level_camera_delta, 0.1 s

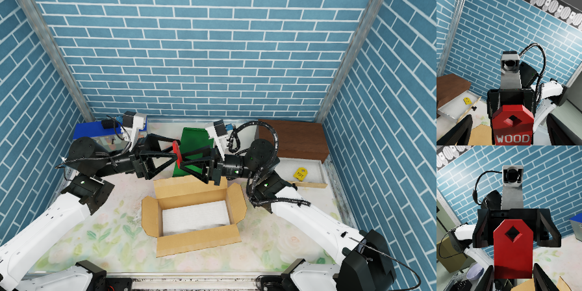R -72 484 349, -99 -14 0, -6 45 89, 39. L -98 457 365, 97 -18 15, 5 -45 -89, 80. Camera 875, 2 77 64, 100 -2 0

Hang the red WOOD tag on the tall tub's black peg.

R500501501500500500461 L500500500499500501458
